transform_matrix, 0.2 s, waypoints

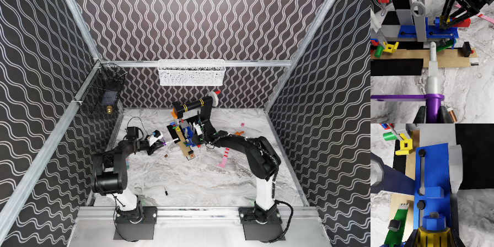R 417 3 73, 47 44 -76, 42 -87 -25, 32. L 354 209 106, 38 -76 -53, -90 -43 -2, 16. Camera -125 62 900, 63 0 -78, 0 -100 0
right matrix: 0.777 0.418 0.470 0.417 0.202 -0.873 0.443 0.003 0.596 -0.249 -0.763 0.073; gripper: 0.032
left matrix: 0.210 -0.902 0.377 0.354 -0.485 -0.431 -0.761 0.209 0.849 -0.023 -0.528 0.106; gripper: 0.016

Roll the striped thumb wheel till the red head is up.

right matrix: 0.730 0.407 0.549 0.417 0.314 -0.913 0.258 -0.006 0.607 -0.016 -0.795 0.072; gripper: 0.026
left matrix: 0.211 -0.902 0.377 0.354 -0.485 -0.431 -0.760 0.209 0.848 -0.022 -0.529 0.106; gripper: 0.000
